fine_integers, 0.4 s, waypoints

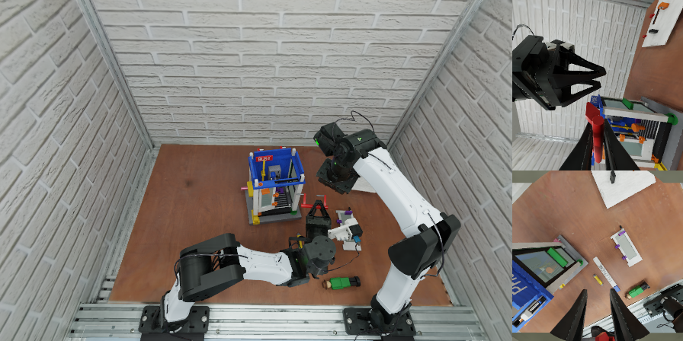R 334 -171 252, 24 -10 -97, -58 -81 -6, 30. L 269 -121 241, 99 -17 2, -1 -15 -99, 11. Camera -121 68 897, 62 0 -78, 1 -100 1
33447,-17100,25186,29408,-9489,4048,2981,26853,-12081,24056,-12347,12544,-14524,1063

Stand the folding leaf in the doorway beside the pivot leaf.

37307,-22028,17526,28394,-16528,129,3058,30219,-7457,27631,-14309,12547,-14135,0
